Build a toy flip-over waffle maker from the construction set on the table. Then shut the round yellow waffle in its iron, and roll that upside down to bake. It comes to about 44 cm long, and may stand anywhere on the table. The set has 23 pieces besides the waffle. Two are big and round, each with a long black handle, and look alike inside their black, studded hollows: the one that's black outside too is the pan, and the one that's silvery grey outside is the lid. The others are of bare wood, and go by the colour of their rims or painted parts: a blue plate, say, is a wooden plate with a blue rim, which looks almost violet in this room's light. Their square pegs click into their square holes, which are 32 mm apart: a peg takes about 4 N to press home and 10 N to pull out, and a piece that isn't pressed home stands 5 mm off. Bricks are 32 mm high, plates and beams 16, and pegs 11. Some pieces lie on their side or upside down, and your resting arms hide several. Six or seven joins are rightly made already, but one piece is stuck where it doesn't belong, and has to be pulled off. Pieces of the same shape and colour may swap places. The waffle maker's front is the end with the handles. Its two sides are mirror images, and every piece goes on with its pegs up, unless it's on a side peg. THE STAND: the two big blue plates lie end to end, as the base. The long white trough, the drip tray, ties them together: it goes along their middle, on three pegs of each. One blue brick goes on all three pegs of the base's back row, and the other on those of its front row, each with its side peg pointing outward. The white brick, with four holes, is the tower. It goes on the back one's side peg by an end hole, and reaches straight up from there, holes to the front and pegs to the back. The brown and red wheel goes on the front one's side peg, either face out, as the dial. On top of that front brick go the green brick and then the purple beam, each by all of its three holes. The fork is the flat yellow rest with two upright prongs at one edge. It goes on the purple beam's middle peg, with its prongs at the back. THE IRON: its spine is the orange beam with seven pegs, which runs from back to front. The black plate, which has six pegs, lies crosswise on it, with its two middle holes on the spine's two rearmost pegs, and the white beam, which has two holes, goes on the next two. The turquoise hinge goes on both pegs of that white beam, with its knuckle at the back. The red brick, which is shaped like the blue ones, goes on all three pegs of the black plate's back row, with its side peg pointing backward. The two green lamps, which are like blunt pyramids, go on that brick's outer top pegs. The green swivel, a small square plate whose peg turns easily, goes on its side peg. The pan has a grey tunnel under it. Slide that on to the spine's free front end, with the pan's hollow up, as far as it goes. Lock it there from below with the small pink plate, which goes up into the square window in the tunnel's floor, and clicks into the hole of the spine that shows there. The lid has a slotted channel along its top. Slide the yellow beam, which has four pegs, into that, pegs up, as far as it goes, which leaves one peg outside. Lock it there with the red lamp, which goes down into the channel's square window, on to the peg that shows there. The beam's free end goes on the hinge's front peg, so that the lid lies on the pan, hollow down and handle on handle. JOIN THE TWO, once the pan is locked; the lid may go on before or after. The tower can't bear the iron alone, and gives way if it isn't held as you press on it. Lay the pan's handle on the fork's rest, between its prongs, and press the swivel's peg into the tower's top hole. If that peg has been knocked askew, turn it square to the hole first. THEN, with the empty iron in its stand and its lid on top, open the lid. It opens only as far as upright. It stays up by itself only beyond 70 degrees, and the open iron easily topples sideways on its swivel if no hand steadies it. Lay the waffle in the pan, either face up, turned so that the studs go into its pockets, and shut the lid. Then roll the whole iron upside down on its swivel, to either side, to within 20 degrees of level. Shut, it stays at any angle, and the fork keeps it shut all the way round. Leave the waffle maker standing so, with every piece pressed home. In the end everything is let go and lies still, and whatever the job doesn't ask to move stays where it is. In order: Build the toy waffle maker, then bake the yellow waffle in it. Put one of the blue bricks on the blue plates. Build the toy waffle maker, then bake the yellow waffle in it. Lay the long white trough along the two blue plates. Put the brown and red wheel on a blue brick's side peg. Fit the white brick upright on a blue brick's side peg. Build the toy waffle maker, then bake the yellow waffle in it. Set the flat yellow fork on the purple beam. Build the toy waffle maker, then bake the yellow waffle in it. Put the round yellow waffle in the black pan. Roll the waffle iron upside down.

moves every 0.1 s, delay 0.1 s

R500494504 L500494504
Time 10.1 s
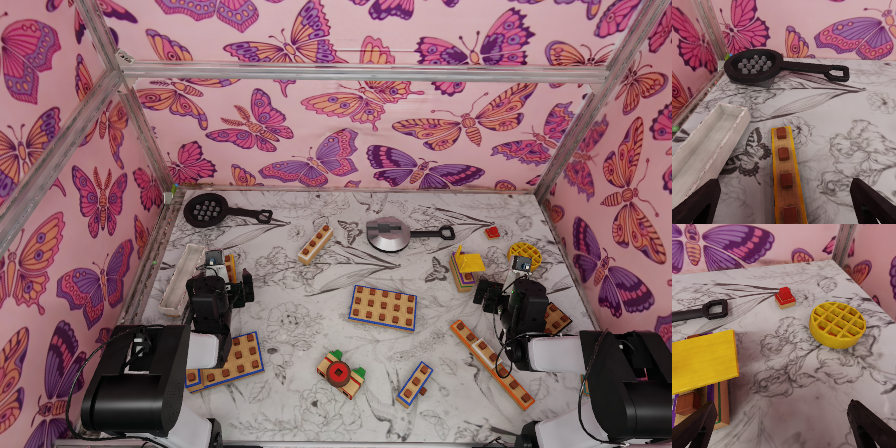C550 R604702376519546587598499479095 L435700379484538591599505516095

R500488508498500500500 L500489508498500500500
R501480514496499499500 L499481514495500500500
R501471519495499499500 L498473520494501500500
R501473517491498499500 L497474518490501501500
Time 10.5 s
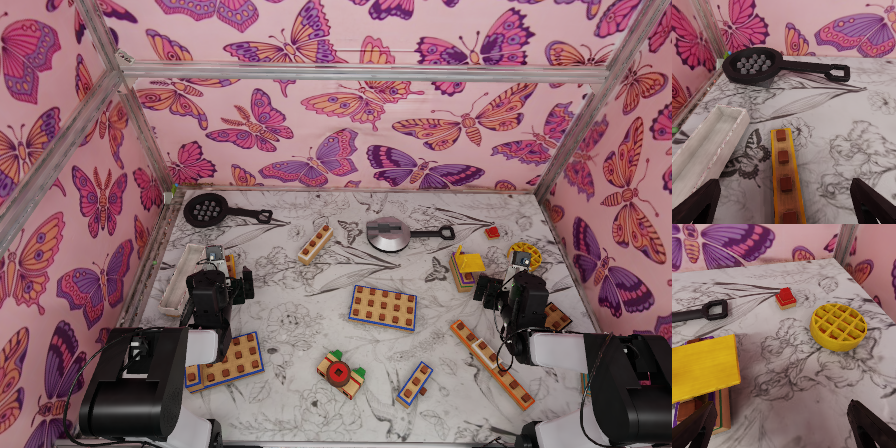C550 R604701377519548586598499479095 L435699380484540590599505516095

R502481511486498499500 L496484512485501501500
R502488504482497499500 L495492504480502501500
R502491499480496499500 L494495499478502501500
R501490494478496500500 L494494493477502500500
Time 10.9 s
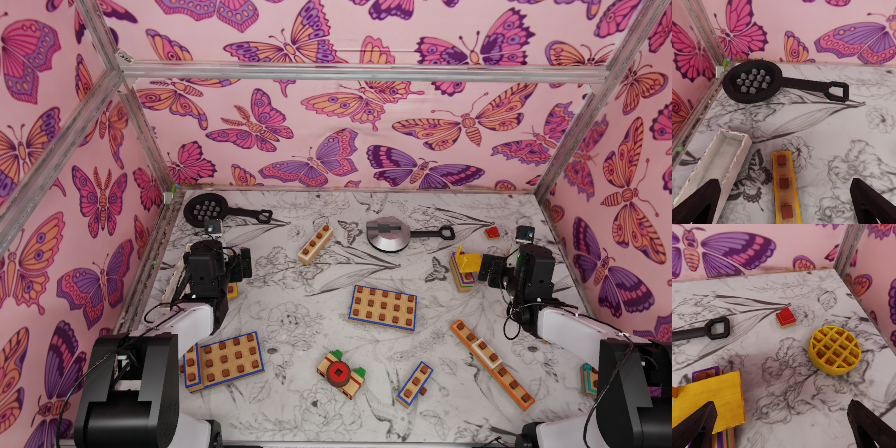C550 R606691384519555581598496480095 L434689388484549586599507514095

R501489490478496500500 L495492489477503500500
R500488485477496501500 L496492484476503499500
R500490480477495501500 L496491479475503499500
R500491475476495501500 L497490474475503498500
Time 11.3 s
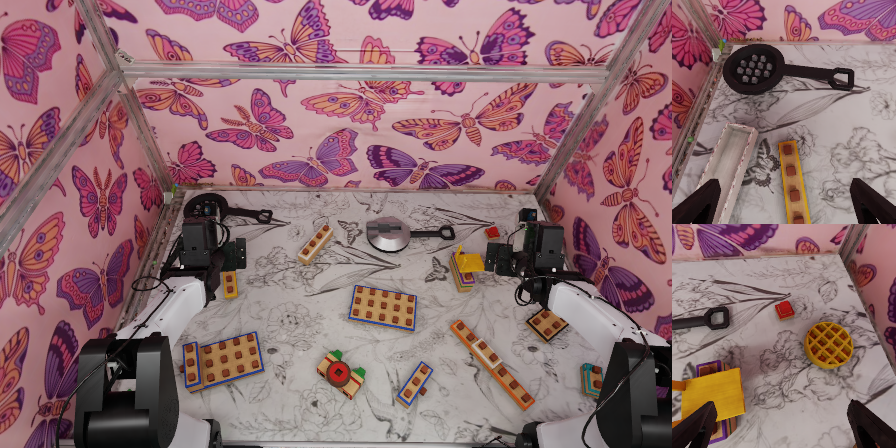C550 R607684384517569571598492484095 L432685388485564575599509511095

R500491472475495502500 L498491470474503498500
R498490468474495503500 L499493464473503497500
R498491465473495503500 L499494460472504496500
R497491459473495504500 L500494455471503496500
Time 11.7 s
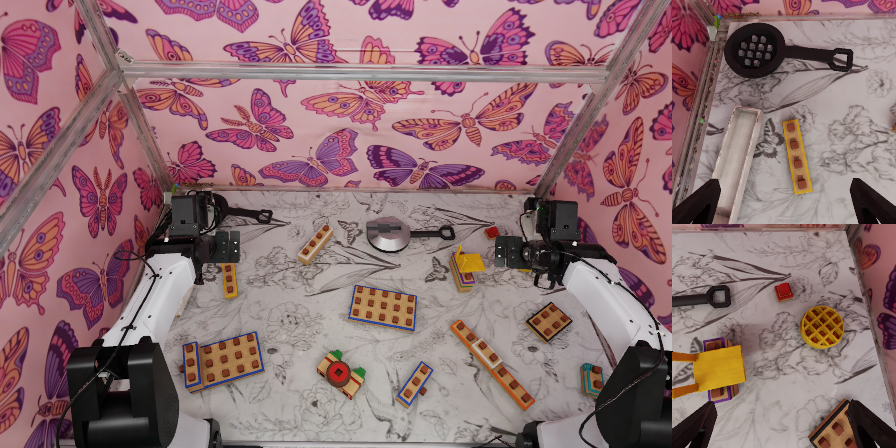C550 R608677380513581557599491489095 L431678382488577562599509507095

R496490455472495505500 L501492452470503495500
R495487450472495506500 L503488447470503494500
R494485448472495506500 L504486444470503494500
R493486449474495506500 L505487444472503494500
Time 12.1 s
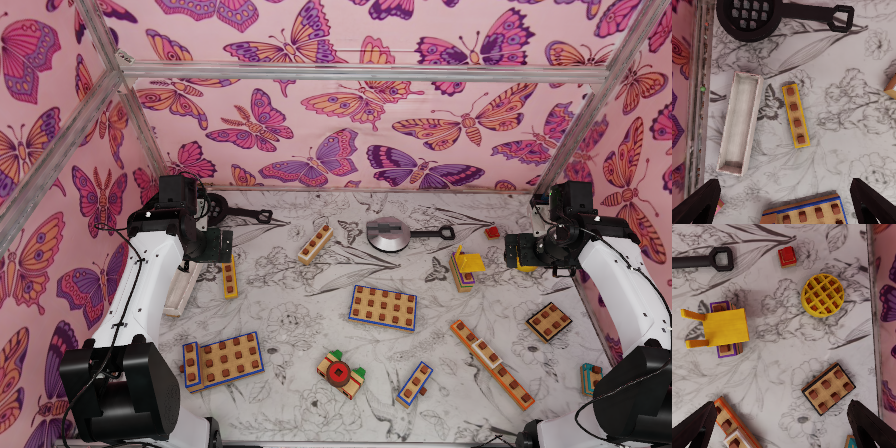C550 R608671371508591540600493495095 L431672373492590544600507504095

R492488451476496506500 L506489446474503494500
R493492458480497506500 L505493454479502494500
R493494465483497505500 L505495461482502495500
R495497475488498504500 L504498472487501496500
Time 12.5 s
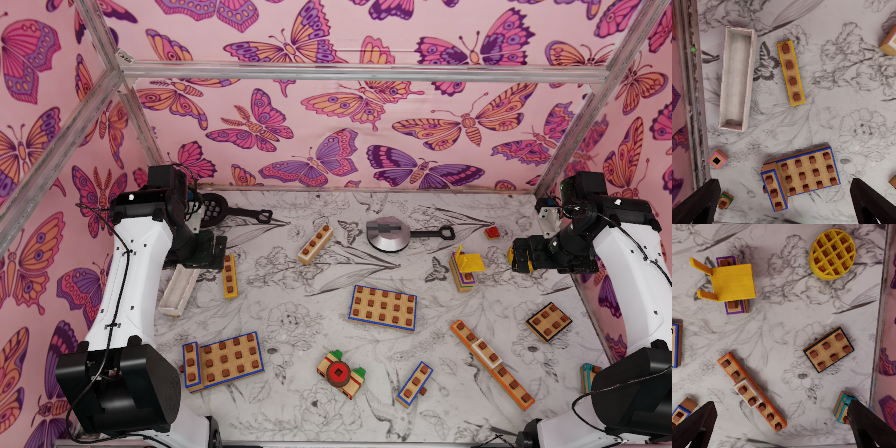C550 R607665360503597523600497498095 L431667361497596526600503501095

R495499483491498503500 L503499481491501497500
R497500489494499502500 L502500487494501498500
R497499492496499502500 L501499491495501499500
R498498495497500502500 L500499493496501499500
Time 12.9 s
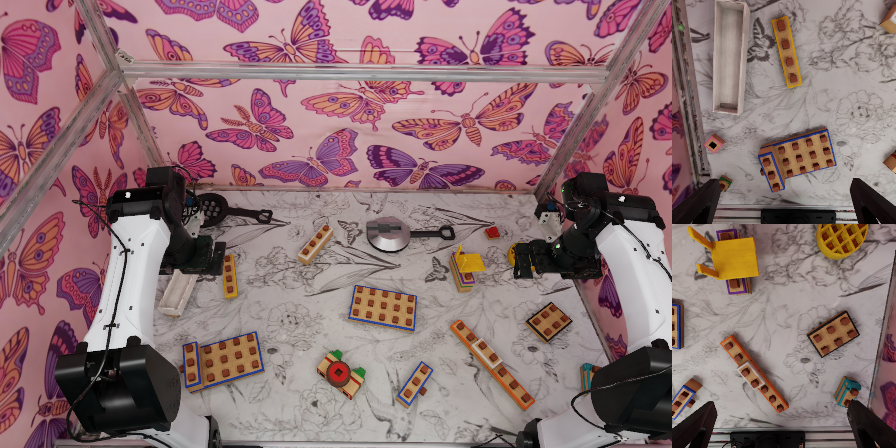C550 R606665356502599517600498500095 L432667357499598520600501501095

R498498495 L500498494497501499500
R498498496 L500498495
R498498496 L500498495
R498498496 L500498495
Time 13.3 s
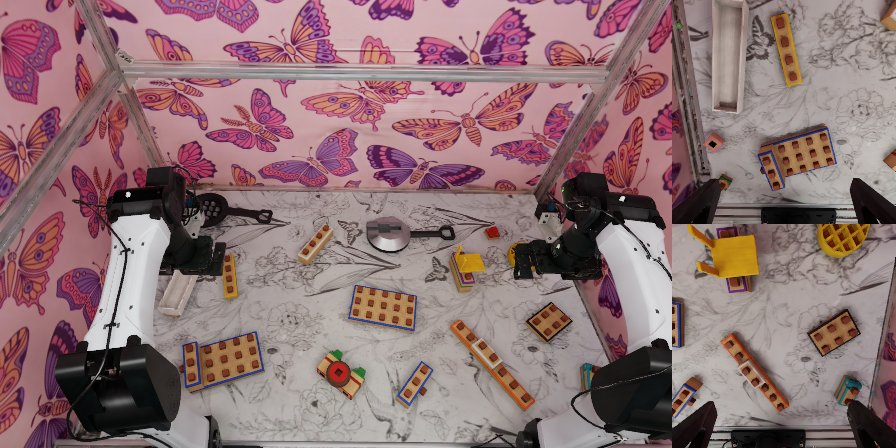C550 R606665356501599516600499500095 L432667356499598519600501500095

R498498496 L500498495
R498498496 L500498495
R498499497 L500498495
R499500498 L500499496
L500500498
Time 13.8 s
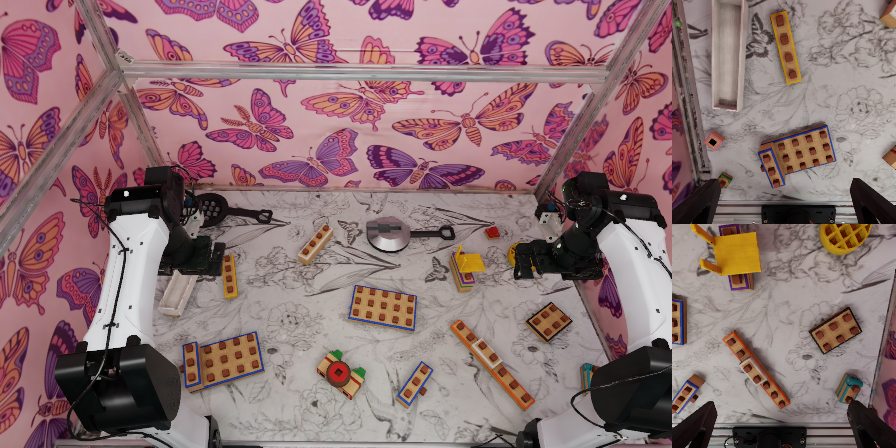C550 R605665355500599515600500500095 L432666356499598518600501500095

hold
hold
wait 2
R507509502500508500500
R514518505500515500500
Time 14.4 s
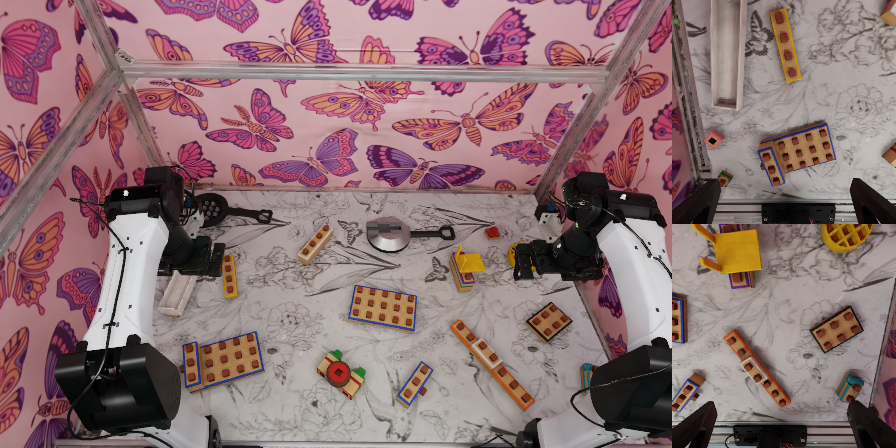C550 R605665355500599514600500499095 L432666355500598517600500500095

R524533507500527500476
R531544509499536499476
R536549508501542498487
R539550509502545497500
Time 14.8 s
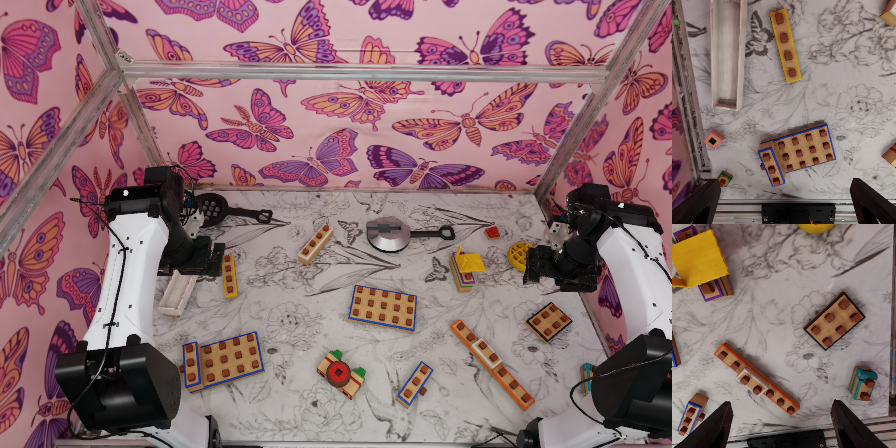C550 R611674355501599511597502475072 L432666355500598518600500500095

R540549504504546496500
R540548503505546495500
R535544500505542495500
R532540499505537494500
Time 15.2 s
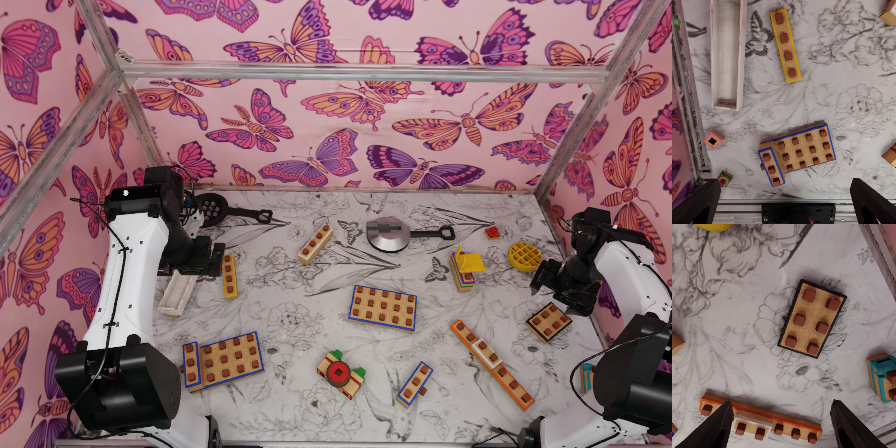C550 R622690354506599508577501436071 L432666355500598517600500500095

R524533502504525494500
R517528504504515495500
R511518505503508495500
R508511503502505496500
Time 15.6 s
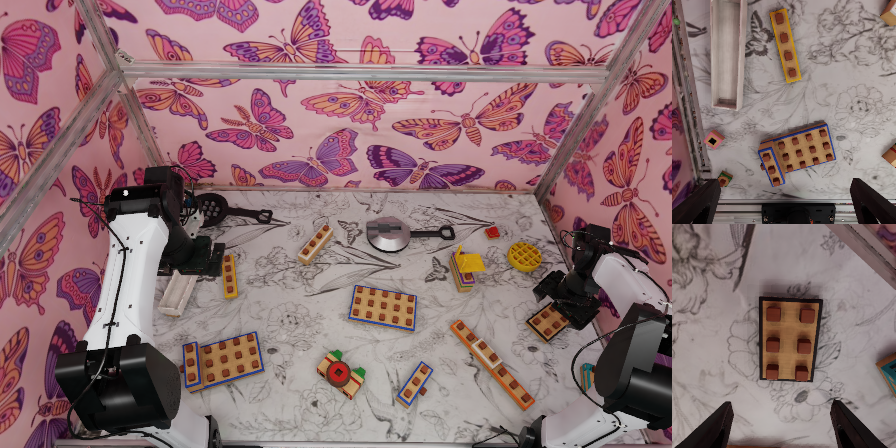C550 R627700354510599509559501419071 L432666355500598517600500500095

R507505501501503496500
R506505499500502496500
R504505497499502497500
R504505496498502497500
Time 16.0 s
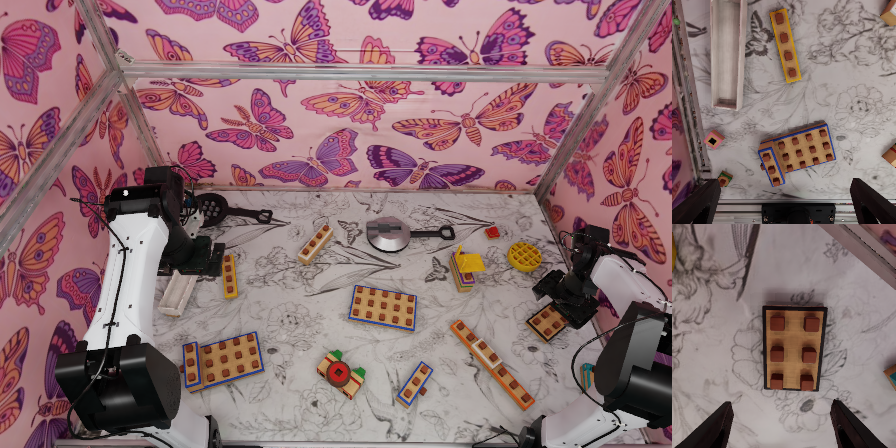C550 R628701355511599511557503418071 L432666355500598517600500500095

R504505496498502497500
R504505496498501497500
R504505496498501497500
R504504496498501497500
R504504496498501497500
R504504496498501497500
R504504496498501497500
R504504496498501497500
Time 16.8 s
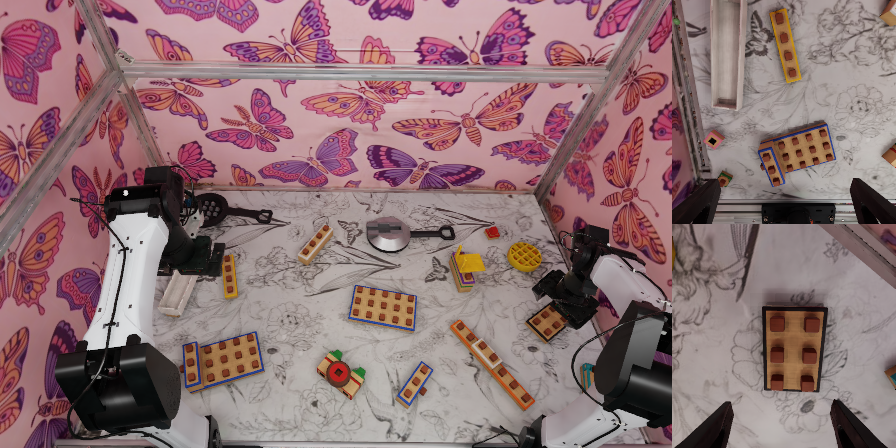C550 R628701355511599511557503418071 L432666355500598517600500500095

R503504496499501497500
R502504497
R501502498
hold
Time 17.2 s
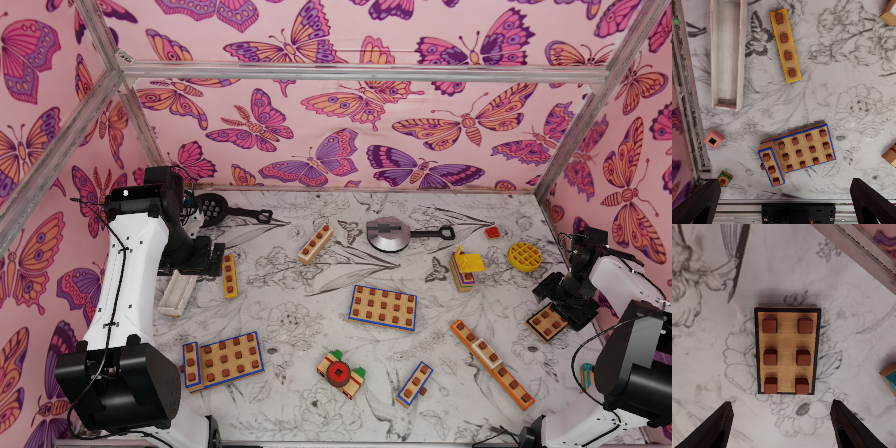C550 R629702354513599509557500418071 L432666355500598517600500500095

hold
hold
R504511502
R508522505
R508529505
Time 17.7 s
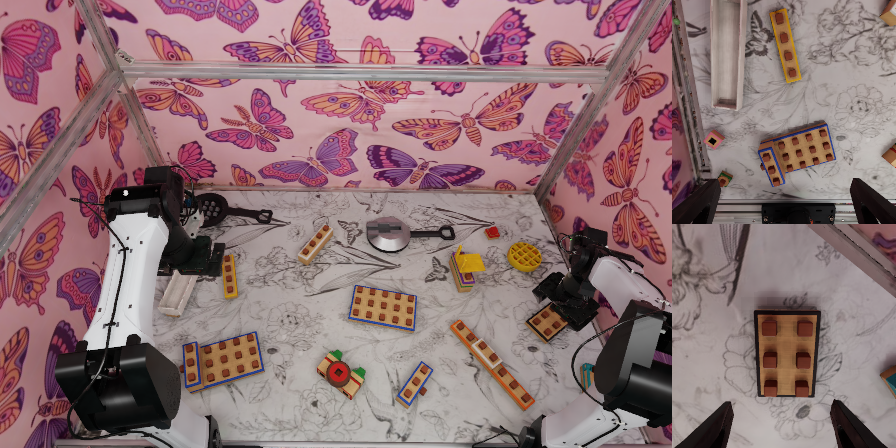C550 R629703355514599510556500417071 L432666355500598517600500500095

R508529506
R506521506
R505515507502497499500
R504511506502497499500
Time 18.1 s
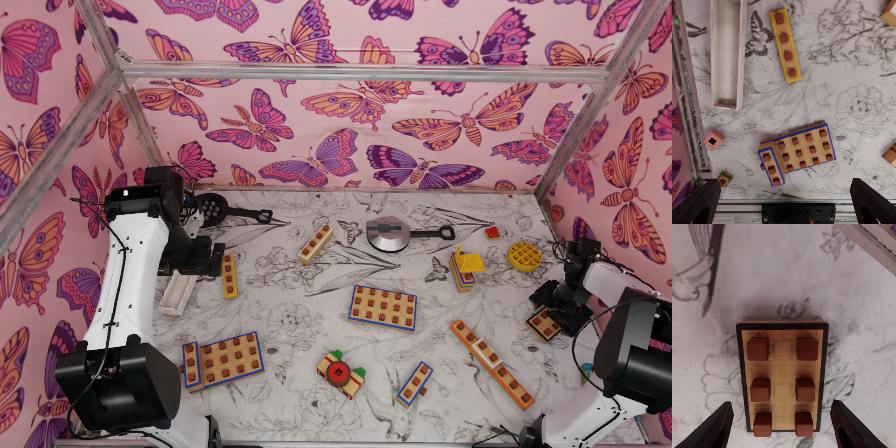C550 R631712355513599508555499417071 L432666355500598517600500500095

R503509505
R502506503
R501504501
R500503500
